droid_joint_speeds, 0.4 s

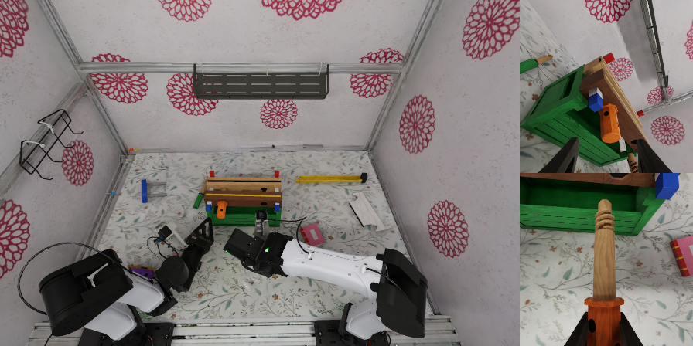R joints 64 86 62 -48 30 57, 215 -56 135, 57 2 -82, 4 -100 0, 25. L joints -50 90 7 81 -37 -61, 281 121 154, 97 -24 0, -12 -49 86, 57. Camera -117 -51 881, 64 0 -77, -1 -100 -1

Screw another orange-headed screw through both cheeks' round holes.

[0.00, -0.01, -0.01, 0.01, -0.01, -0.02, 1.00, 0.21, 0.18, 0.12, 0.11, 0.39, -0.66, 0.37]
